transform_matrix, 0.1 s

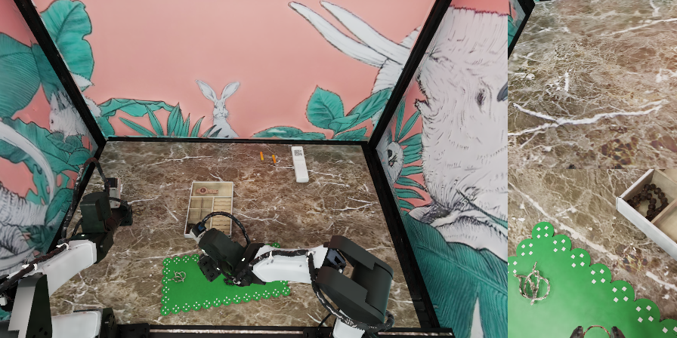R 204 74 77, 35 57 -74, 74 -66 -15, 18. L 358 351 118, 82 17 -55, 13 -99 -12, 24. Camera -111 -60 884, 63 -1 -78, 1 -100 2
right matrix: 0.576 0.738 0.353 0.204 0.494 -0.658 0.569 0.074 0.652 -0.153 -0.743 0.077; gripper: 0.018
left matrix: 0.558 0.126 0.821 0.358 -0.027 -0.985 0.169 0.351 0.830 -0.117 -0.546 0.118; gripper: 0.024

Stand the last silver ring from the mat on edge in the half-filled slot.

right matrix: 0.807 0.569 0.156 0.219 0.489 -0.793 0.362 0.041 0.330 -0.216 -0.919 0.073; gripper: 0.013
left matrix: 0.558 0.125 0.820 0.358 -0.027 -0.985 0.169 0.351 0.829 -0.117 -0.547 0.118
